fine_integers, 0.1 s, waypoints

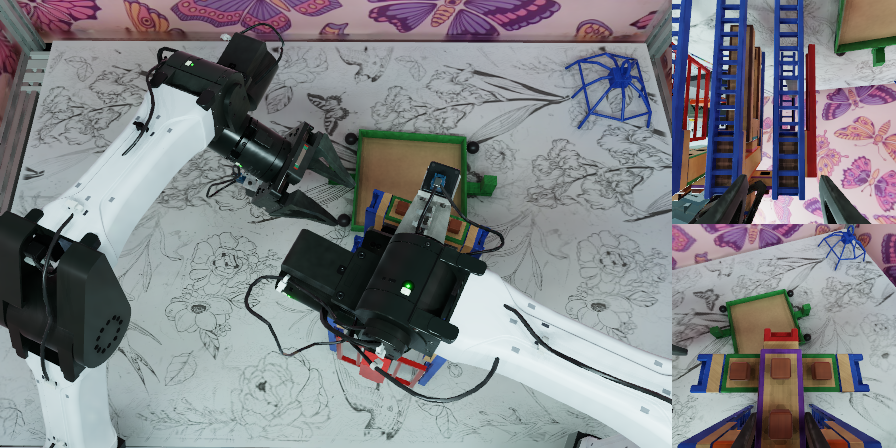R 246 -89 256, 66 -27 -70, -37 -93 1, 31. L 320 2 214, -31 -79 -52, 93 -37 1, 53. Camera 3 2 866, 40 0 -92, 0 -100 0
24589,-8944,25562,27195,-5137,11324,3109,32038,226,21427,19406,13092,-10863,5348

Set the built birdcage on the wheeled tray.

24387,-8926,25669,27178,-5215,11409,0,32420,21,21615,19216,13186,-11074,5454
